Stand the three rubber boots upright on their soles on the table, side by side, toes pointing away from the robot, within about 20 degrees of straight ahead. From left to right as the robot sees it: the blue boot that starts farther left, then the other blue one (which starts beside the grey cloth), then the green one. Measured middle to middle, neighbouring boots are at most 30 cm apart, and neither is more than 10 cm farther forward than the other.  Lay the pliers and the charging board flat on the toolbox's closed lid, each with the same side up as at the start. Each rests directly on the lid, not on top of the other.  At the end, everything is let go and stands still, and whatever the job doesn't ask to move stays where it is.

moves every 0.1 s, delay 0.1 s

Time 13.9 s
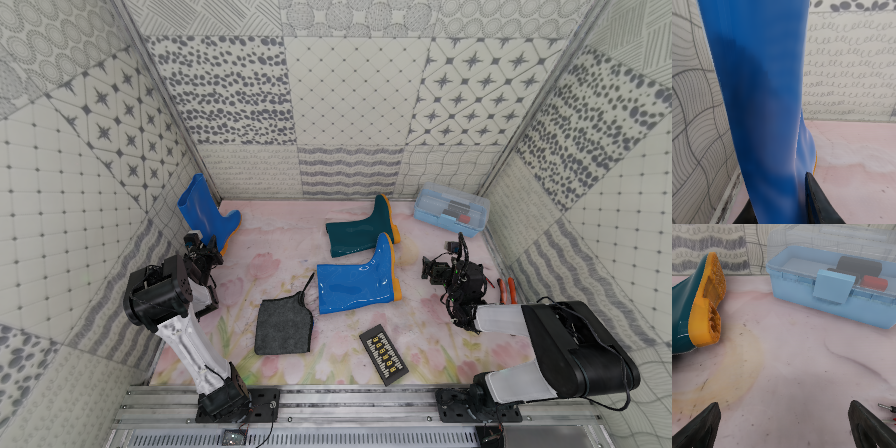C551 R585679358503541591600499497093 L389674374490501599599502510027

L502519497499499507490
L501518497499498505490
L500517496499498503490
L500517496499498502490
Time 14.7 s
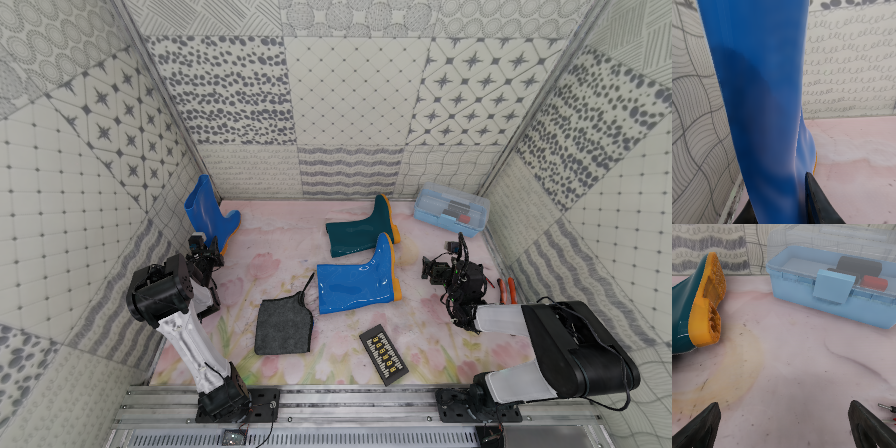C551 R585679358503541591600499497093 L389675374491499600599510509027

L499512496497498499490
L499512497497498499490
L499511497496498499490
L499511497496498499490
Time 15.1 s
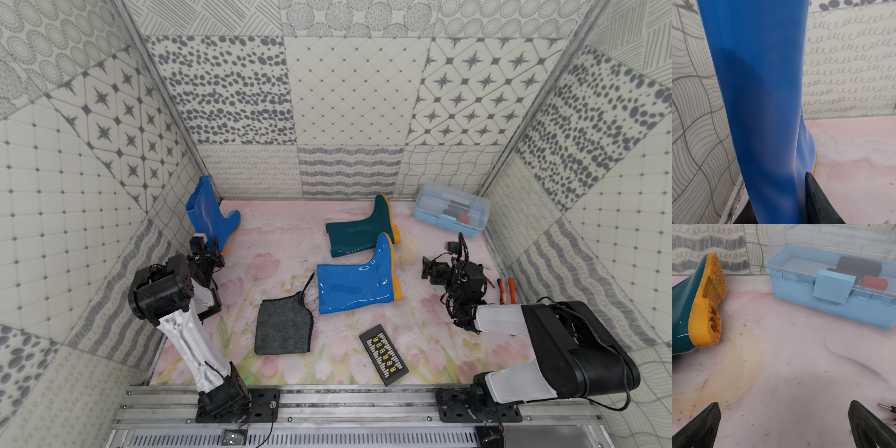C551 R585679358503541591600499497093 L389676374491497600599511510027

L499510498496499499490
L500510499496500499490
L499510499496500499490
L499510499496500499490
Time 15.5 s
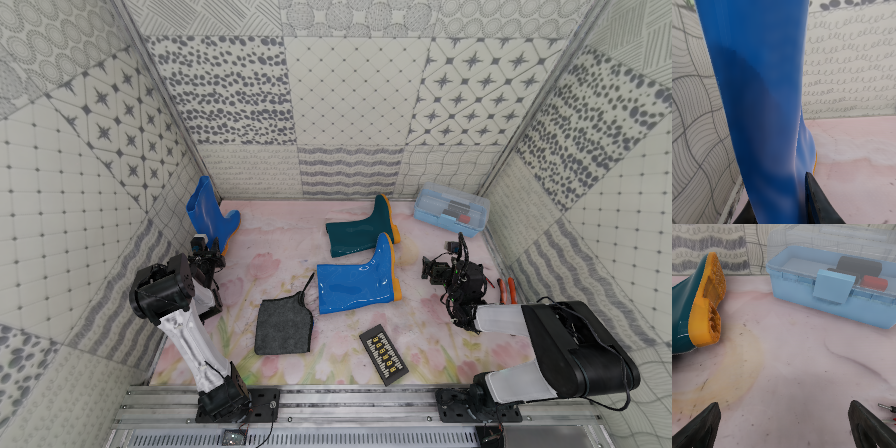C551 R585679358503541591600499497093 L390676373490497599599511511027

L499510499496500498490
L499509500496500498490
L499509500496500498490
L499509500496500498490
L499509500497500498490
L499509500497500498490
L499508500497500498490
L499508500497500498490
L499508500497500498490
L500507500497500498490
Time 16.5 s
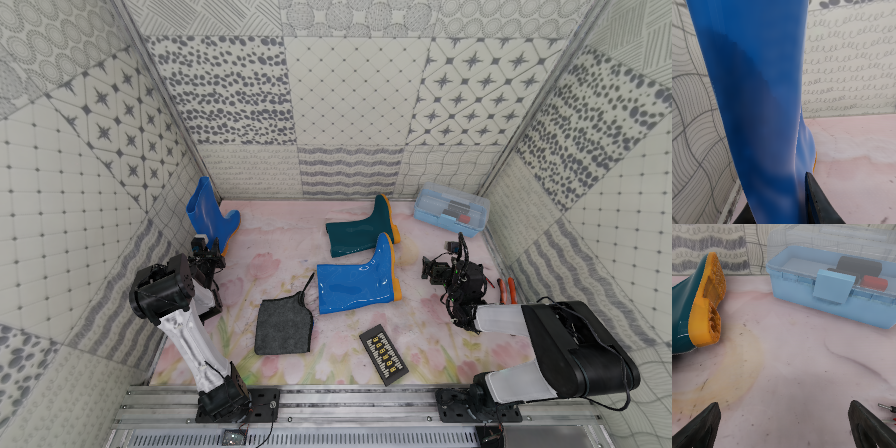C551 R585679358503541591600499497093 L390676373490498599599511510027

L500507500497500498490
L500506500497500498490
R494499493499499500500 L502505499497500499536
R488499486497498500500 L505502498498500499536
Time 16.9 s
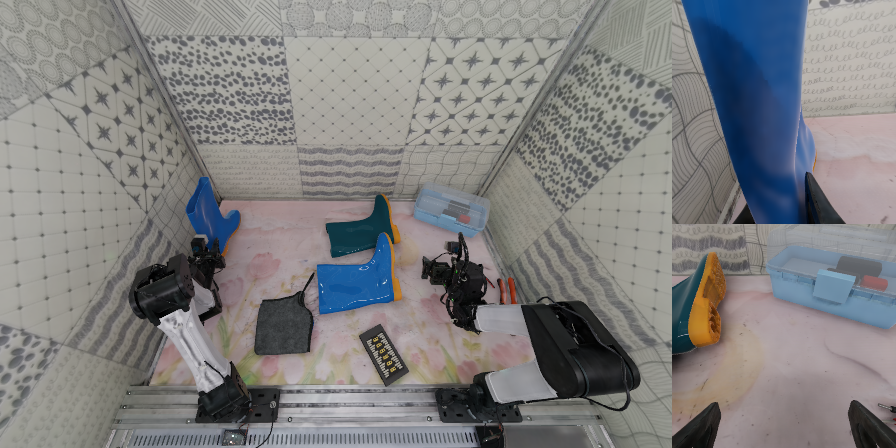C551 R585679358503541591600499497093 L390677373490499599599511510029

R481498476495497500500 L506496491498500499529
R475498470494497500500 L510482488501502499500
R474501465492497500500 L511467481503503500500
R476506463490498499500 L510449477507504502500
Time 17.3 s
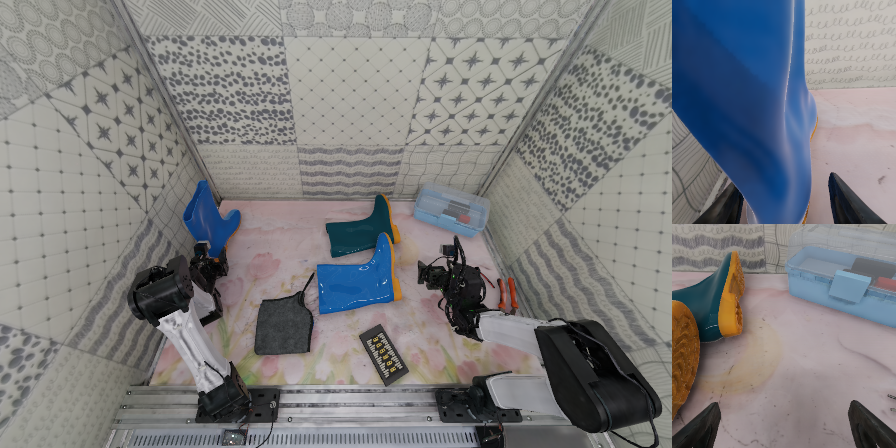C551 R579677354499542591600498502093 L389686369487512598599508512061

R479509461489499499500 L507443476508504503500
R480510461488499498500 L507448477507505502500
R482512460488499498500 L507459476503506499500
R483512460488499498500 L506466473499506496500
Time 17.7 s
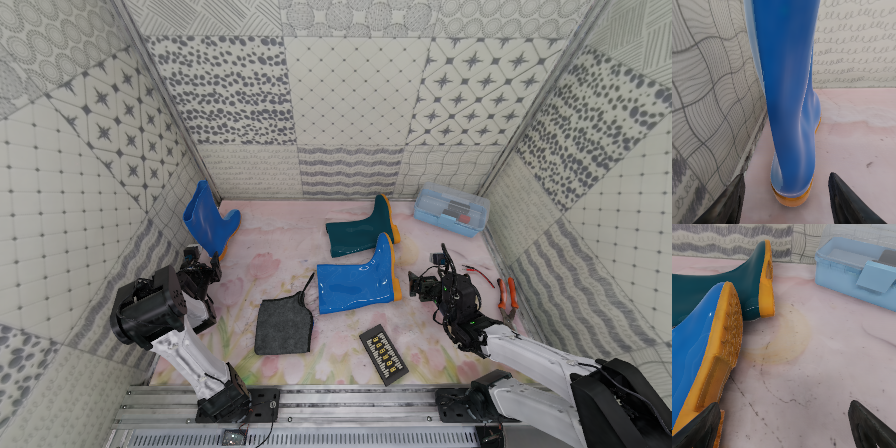C551 R567675342491547588599499511093 L388678359483517597598508516061

R485511459489499498500 L506469472497506494500
R485511459489499497500 L508471473496507493500
R486510460489499497500 L512476479496508493500
R487508461490499497500 L514482483497508493500
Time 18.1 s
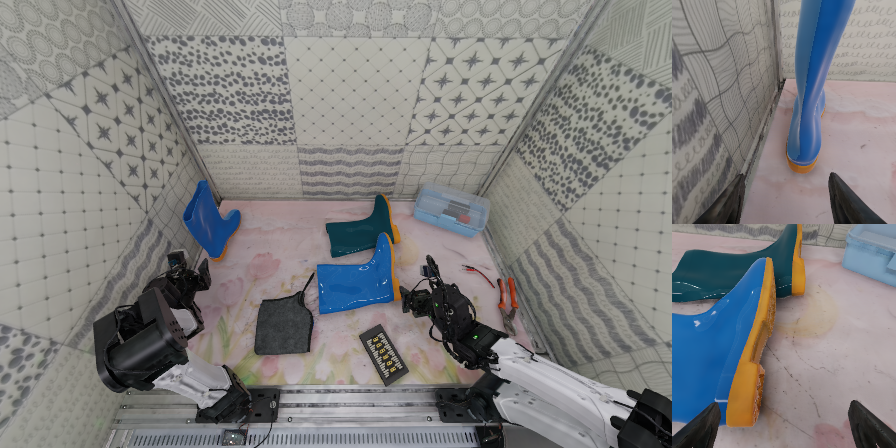C551 R558675330484554583598499519093 L385673348482526595598504518061

R487504463491499497500 L515485492500508495500
R486498464493499498500 L514484499503507497500
R486495465493499499500 L513480505506507500500
R488496465493499499500 L511474507509507502500
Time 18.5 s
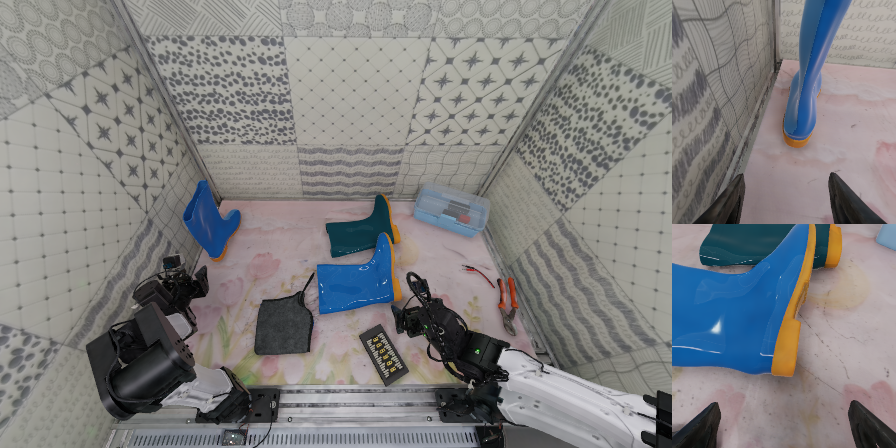C551 R549677317478561576596499528093 L386676343485536592599498517061

R490496465494499498500 L509470508511506503500
R490497465494499498500 L508468509512506504500
R490497466495499498500 L507470509511505504500
R490497467495499499500 L504476507509503503500
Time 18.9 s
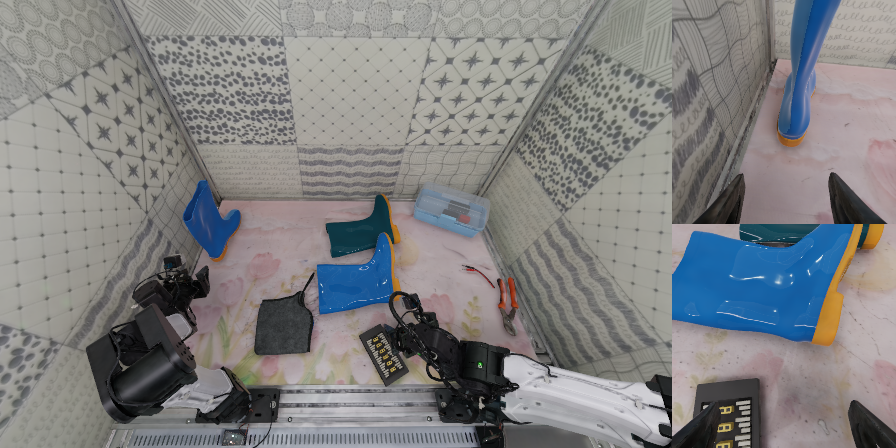C551 R542676304471567569593501537093 L387674343488535593599497514061

R490498467495499499500 L502484505506502502500
R490498468496499499500 L501490504504501502500
R496498480498501499500 L500495502
R497500485499502499500 L499498501
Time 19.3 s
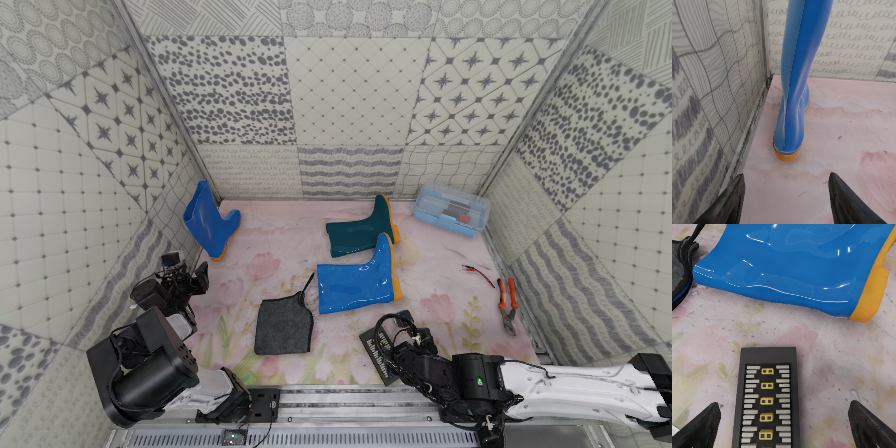C551 R536677292466571561589503545093 L388669344490529595599499511061

R498502489499502499500
R496501491 L499501500
R497504496 L499502500
R498505500502503501500 L499502500
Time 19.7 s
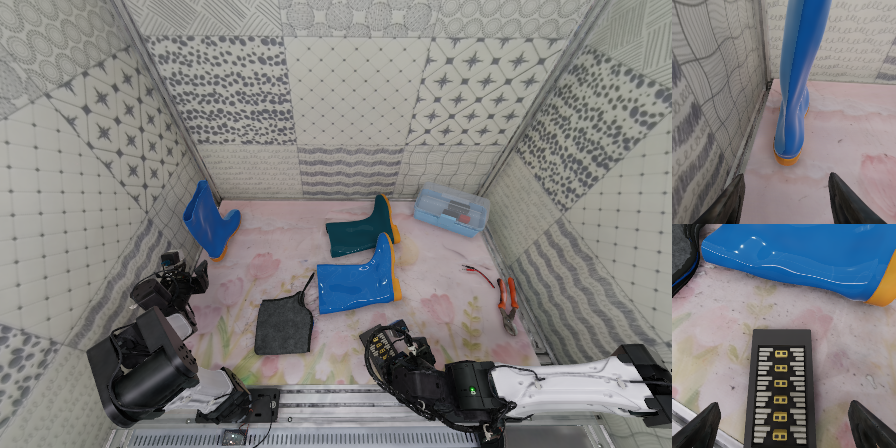C551 R534679287467574558588503547093 L388668345490527596599499511061

R497506502502502501500 L499502499
R498507503502502501500 L499502500
R500508504502502500500 L499502500
R501509504502502500500 L499502500
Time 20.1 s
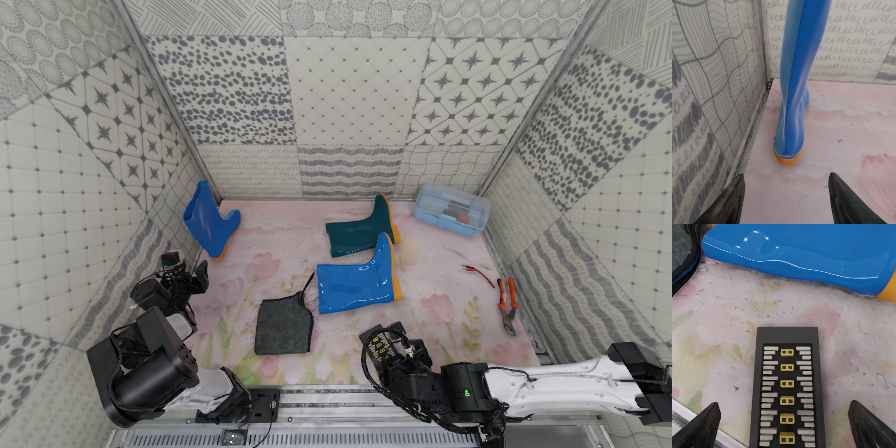C551 R533681287466574558589504546093 L388668345490527596599499511061

R502509505502502499500 L499502499
R502509505 L499502500
R502507504 L499502500
R503505504 L499502500
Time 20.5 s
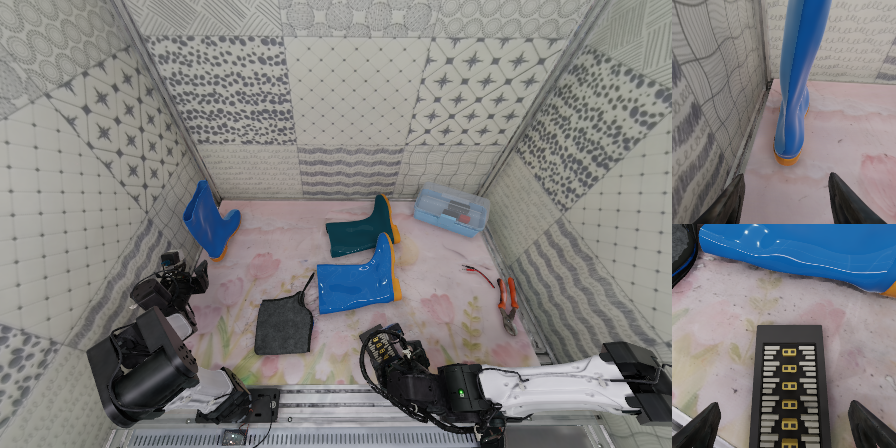C551 R532684287466574558589504546093 L388668345490527596599499511061

R503503504 L499502500
R504502504
R505502503
R505502503502501498500
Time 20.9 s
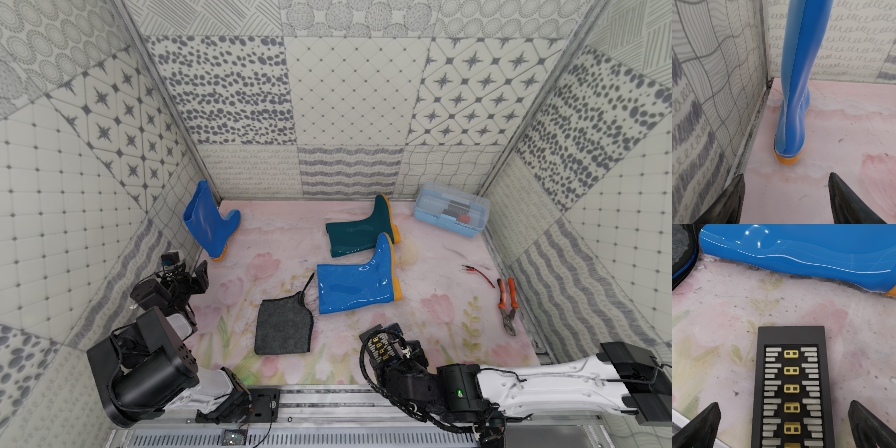C551 R531684287465574558589506546093 L388669345489528595599499511061

R505502503502501498500
R505502503502501498500
R504500503
R503500503
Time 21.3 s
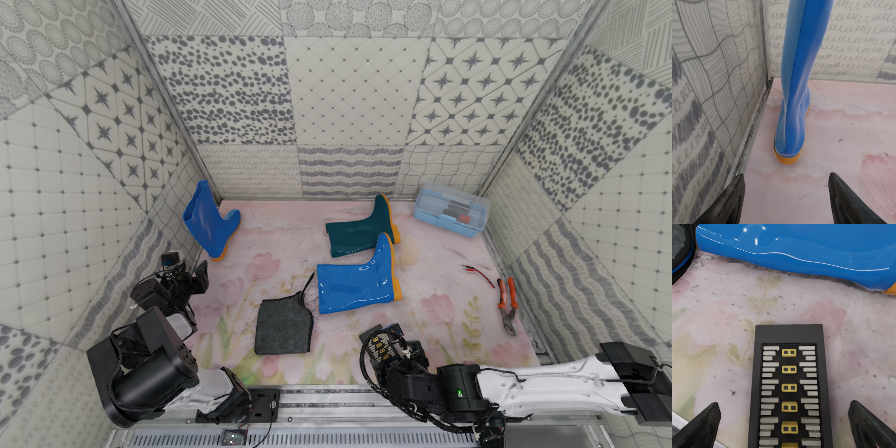C551 R532685287466574558589505546093 L388669345489528595599499511061

R502500502
R502500501
hold
hold
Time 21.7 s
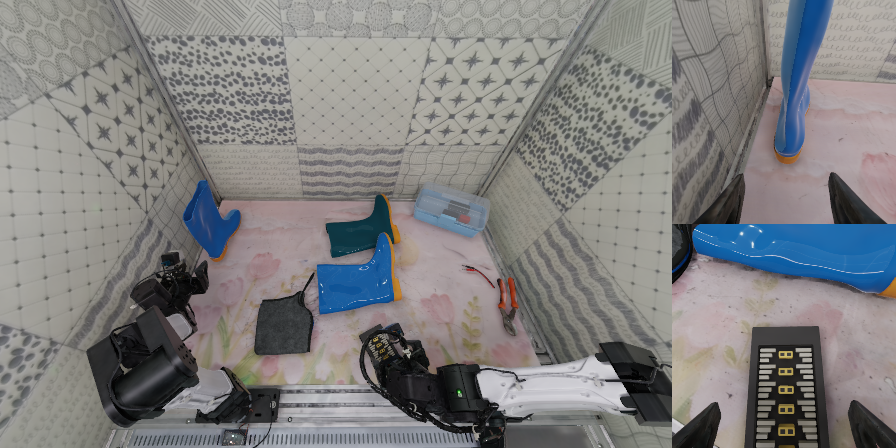C551 R532685288467573560589504545093 L388669345489528595599499511061

hold
hold
R501512495504500502500
R501524491507500504500
R499533495506501504500
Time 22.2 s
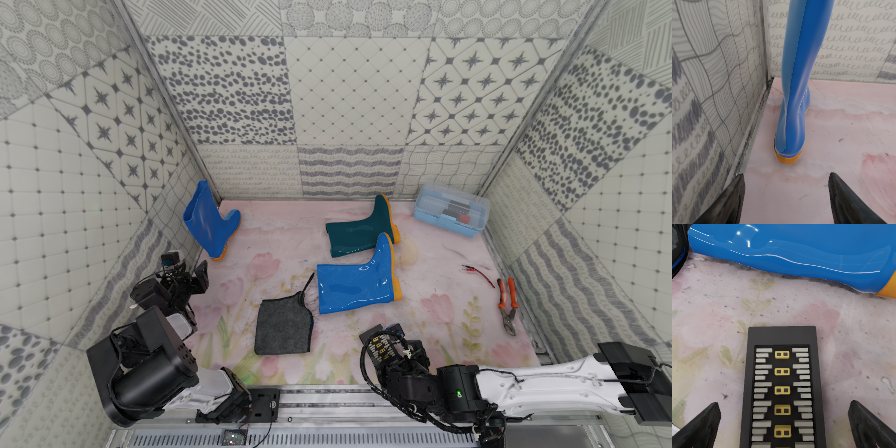C551 R534687287468572561589501546093 L388669345489528595599499511061

R491529502503502507500
R485516505501503509500
R487510504500502508500
R489503501499500507500
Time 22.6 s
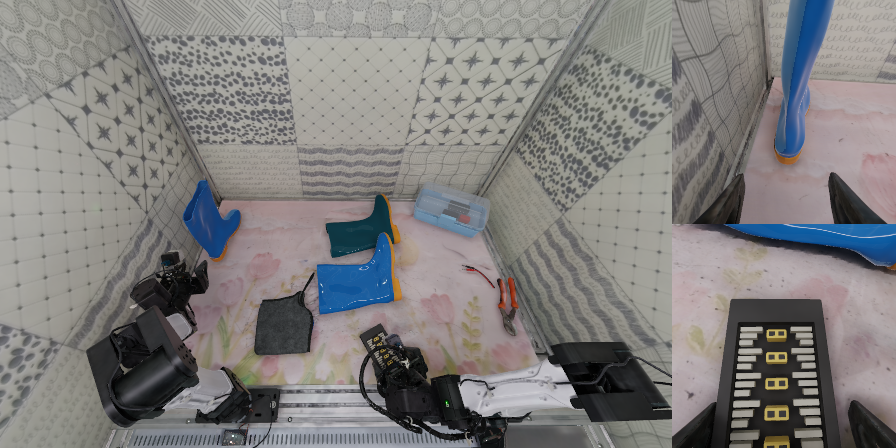C551 R535697287469570565589498545093 L388669345489528595599499511061

R494503500499499504500
R496503498
R497503498
R497502498498499501460
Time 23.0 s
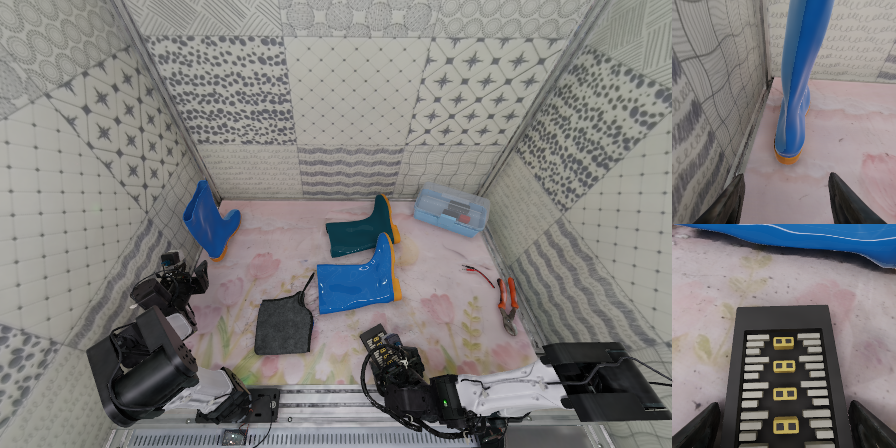C551 R533698288466567566590502544093 L388669345489528595599499511061

R498502498498499500460
R499503498498499500460
R499503497498499500460
R499503497498500500460
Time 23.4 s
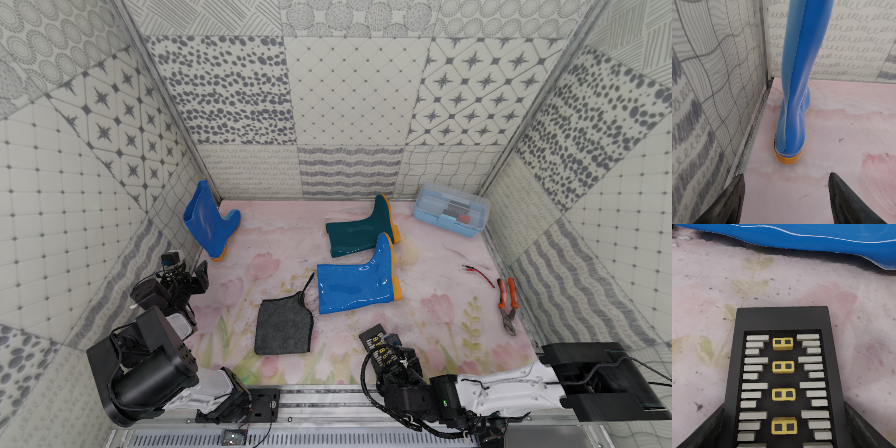C551 R533698288465567566589502545077 L388669345489528595599499511061

R499493497
R500483497
R500469498
R498457499
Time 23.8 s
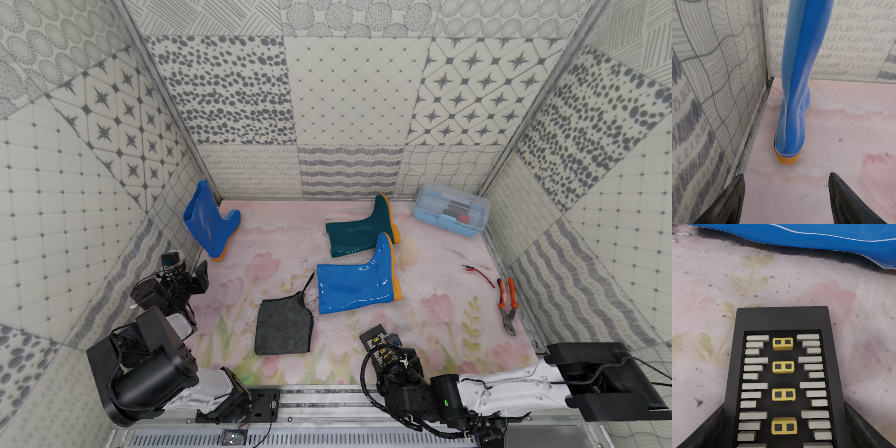C551 R533697287466569564589501545077 L388669345489528595599499511061

R496455501
R499460502
R503475502
R502484502
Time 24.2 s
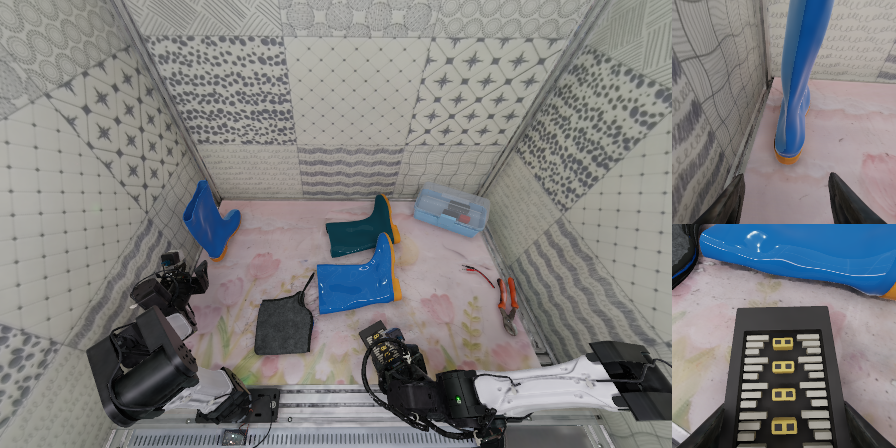C551 R532686287465569563589503546077 L388669345489528595599499511061

R500488502
R496487502502502504490
R493485502502502506490
R492485502502502506490
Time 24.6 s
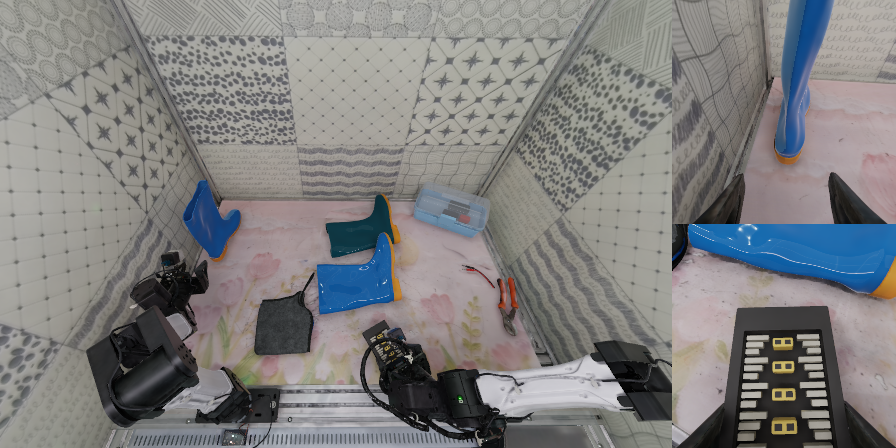C551 R535686287468571563589499546077 L388669345489528595599499511061

R492485502502502506490
R494489502502501505490
R498493503502501502490
R500497503
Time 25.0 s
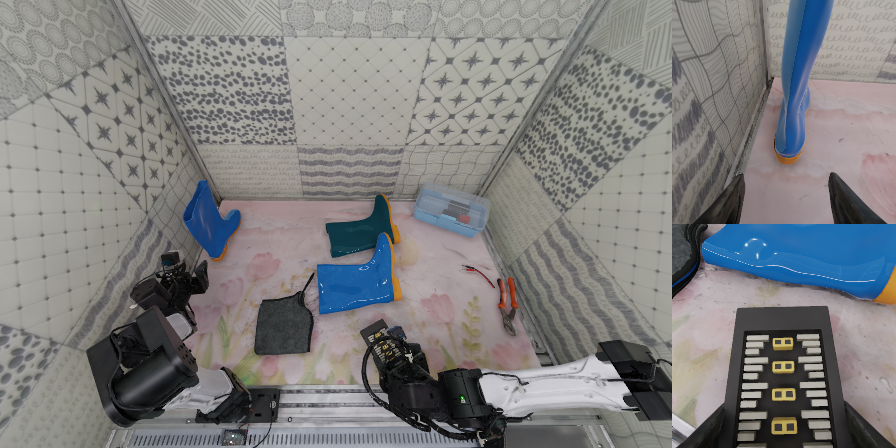C551 R532683287466569563589503545077 L388669345489528595599499511061

R500499502
hold
hold
hold
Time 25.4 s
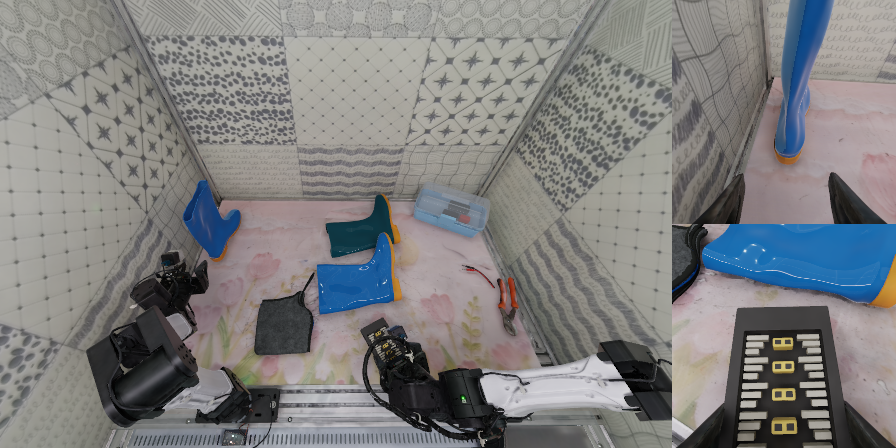C551 R533682287466568565590503545077 L388669345489528595599499511061

hold
R503498508500502500490
R506496516500504499490
R510492527499508498490
R512489533498509498490
R512488535497508498490
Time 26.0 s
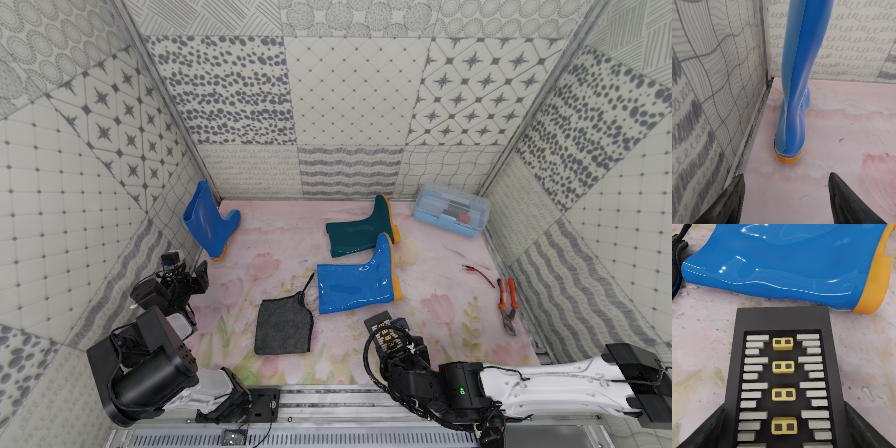C551 R535680294472567568593502537077 L388669345489528595599499511061

R513490534497507497490
R513492532496505496490
R512492531496505497490
R512493531495504497490
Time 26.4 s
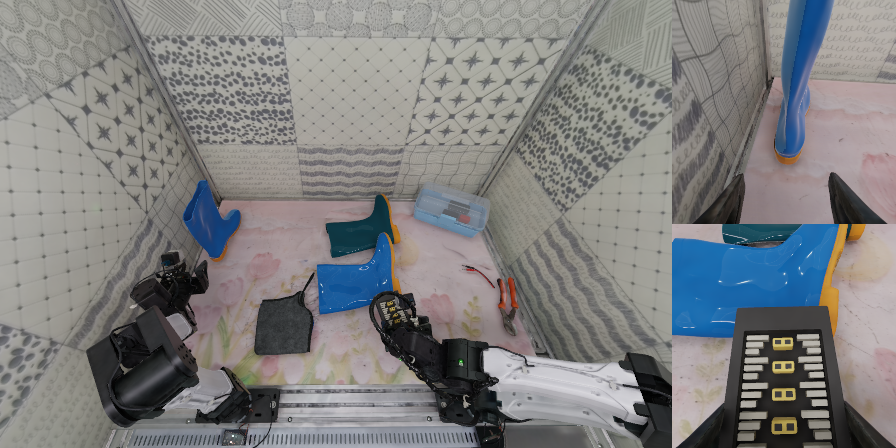C551 R541676307483568572598501522077 L388669345489528595599499511061

R511494532495504497490
R511494532495503497490
R510493532495503498490
R510493532496503499490
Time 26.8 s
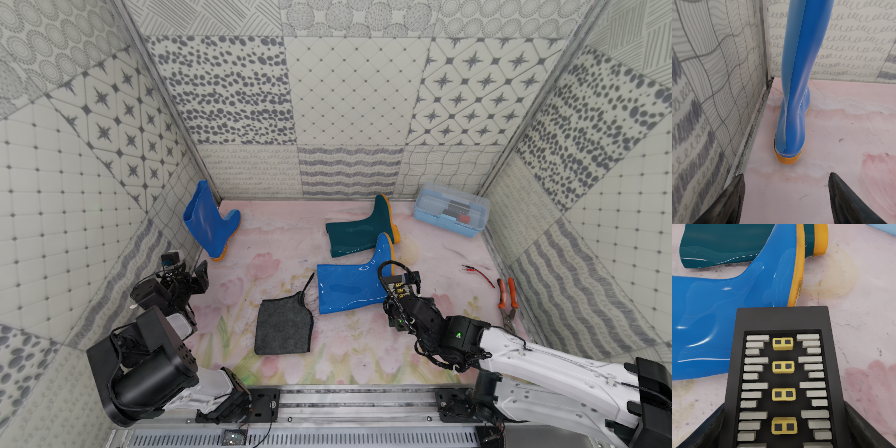C551 R547672320494569572600498510077 L388669345489528595599499511061

R509493533496503500490
R510493534496503500490
R509492535496502501490
R509491535497502502490
